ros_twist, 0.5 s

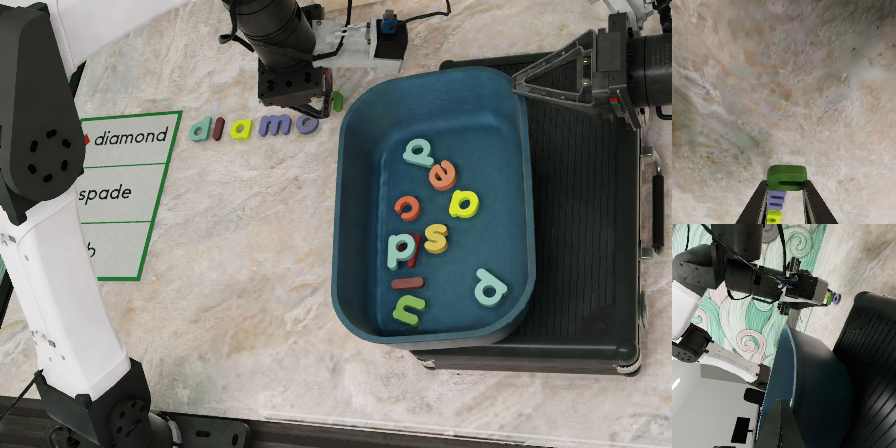R 320 -48 132, -1 100 -4, 24 -3 -97, 0. L 373 189 48, 0 5 -100, -98 -19 -1, 24. Camera -121 -205 779, 40 40 -83, 17 -92 -36

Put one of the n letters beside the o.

right_twist: {linear: {x: 0.000, y: 0.000, z: 0.000}, angular: {x: 0.00, y: 0.00, z: 0.00}}
right_gripper: {position: 0.000}
left_twist: {linear: {x: 0.000, y: 0.001, z: -0.026}, angular: {x: 0.00, y: 0.00, z: -0.08}}
left_gripper: {position: 0.020}
